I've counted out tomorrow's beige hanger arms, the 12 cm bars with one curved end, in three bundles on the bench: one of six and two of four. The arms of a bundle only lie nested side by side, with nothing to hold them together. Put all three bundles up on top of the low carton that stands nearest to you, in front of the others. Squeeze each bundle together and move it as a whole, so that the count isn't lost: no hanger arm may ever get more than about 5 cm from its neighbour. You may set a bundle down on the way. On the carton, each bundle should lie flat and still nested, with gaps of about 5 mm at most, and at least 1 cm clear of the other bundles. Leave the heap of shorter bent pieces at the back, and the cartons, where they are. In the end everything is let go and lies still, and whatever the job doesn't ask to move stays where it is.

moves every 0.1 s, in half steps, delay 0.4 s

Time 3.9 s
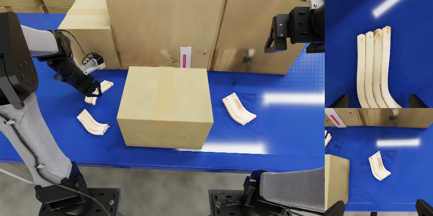C554 R577565333500586550600501498092 L436633367529593521575491435077

L504506516505498503500
L503506514
L505506511
L505504511
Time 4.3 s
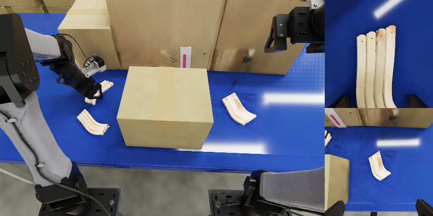C554 R577565333500586550600501498092 L436635368529593522575492435077

L502504510
L499504506
L497504503
hold
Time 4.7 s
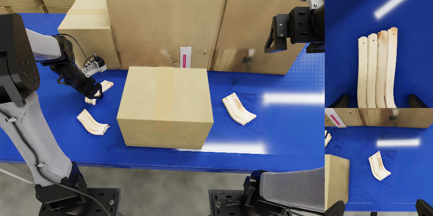C554 R577565333500586550600501498092 L436635369529593523575493435077

hold
hold
hold
hold
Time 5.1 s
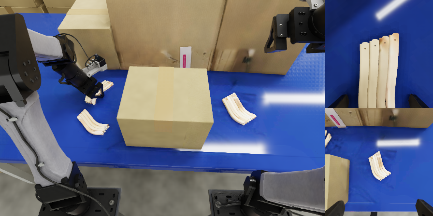C554 R577565333500586550600501498092 L436635370528593525576494435077

L501500498500500500460
L501500498500500500460
L500498500500500500475
L501498498500500500492
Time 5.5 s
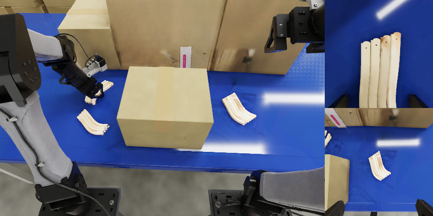C554 R577565333500586550600501498092 L436635370528593525576495435077

L501498498500500500493
L500498498500500500494
L500498498500500500504
hold
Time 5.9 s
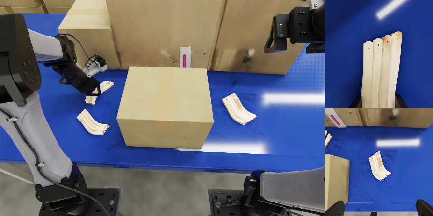C554 R577565333500586550600501498092 L436636370527593525576495435039

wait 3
L500480498
L500460498
L509422496502496500500
L517384492503494497500
L535340490511486495500
L548314486517480494500
L561310473520474491500
L566318466520470489500
L576334455518466488500
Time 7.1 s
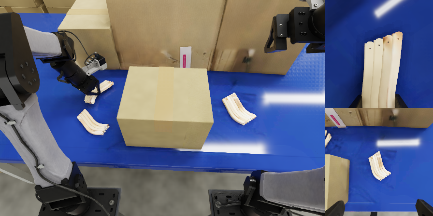C554 R577565333500586550600501498092 L440623367528593526578494438038

L584346449516462488500
L598368439512460491500
L607384433511456493500
L612414426507454496500
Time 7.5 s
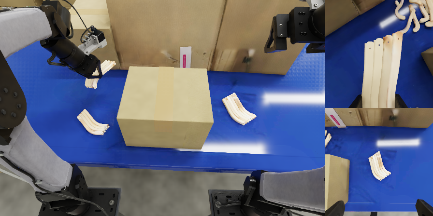C554 R577565333500586550600501498092 L450600362528589536583496445038

L611434424508450498500
L604454428508450498500
L598460435510448500500
L580466450512450497500
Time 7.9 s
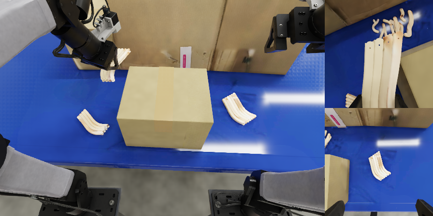C554 R577565333500586550600501498092 L472585349527587542589495454038

L573472462514454497500
L550500478502462500500
L536518487492470502500
L515524501488478503500
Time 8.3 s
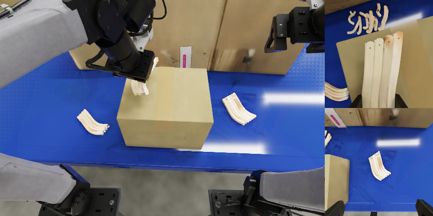C554 R577565333500586550600501498092 L494583334521588544593495465038

L504524507488484501500
L500514510491490498500
L502512508493494498500
L500512508493496498500
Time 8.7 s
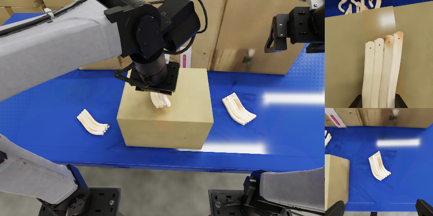C554 R577565333500586550600501498092 L502589329513591540597497477038

L499514506494496499500
L499510506494496499500
L500506508
L500500508
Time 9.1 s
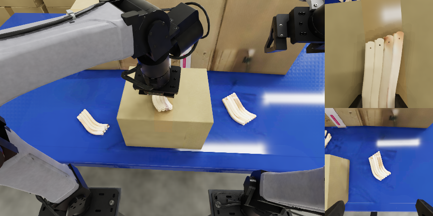C554 R577565333500586550600501498092 L503592329511592537598496480038

L498498509
L498498509
L498496509
L500496508
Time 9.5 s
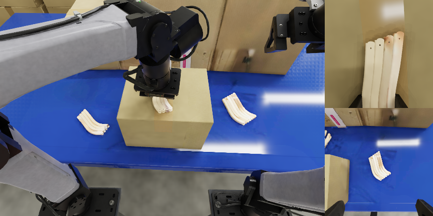C554 R577565333500586550600501498092 L503593329511593534598496480038

L501496506
L501496506
L501496506
L501496504
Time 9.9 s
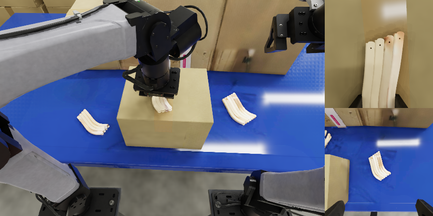C554 R577565333500586550600501498092 L502594329511593534598495481038

L501496504
L502496501
L502496501
hold
hold
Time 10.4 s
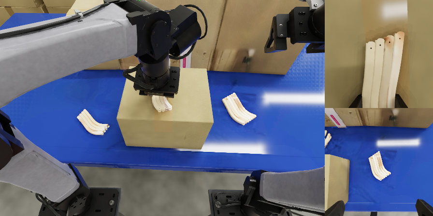C554 R577565333500586550600501498092 L502594330511594534598495482038

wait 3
L500498500502500500539
L500498498502500500539
L500498498502500500522
hold
